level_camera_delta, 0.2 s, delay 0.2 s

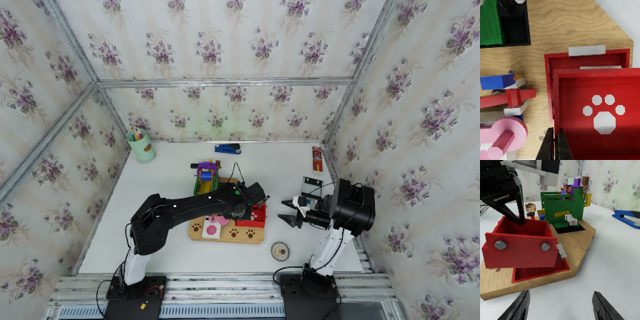R 182 811 405, -93 14 35, 35 0 94, 61. L -6 797 377, 2 96 28, 99 1 -10, 4. Camera 887, 0 77 64, 100 0 0

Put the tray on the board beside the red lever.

R500496500500501501499 L493515506503497505496
